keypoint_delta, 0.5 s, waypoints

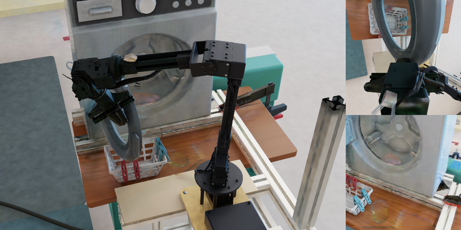R -111 646 777, 40 89 21, 85 -45 26, 0. Camera 915, 0 63 77, 100 0 0

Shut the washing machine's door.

R577500522476498536478501533
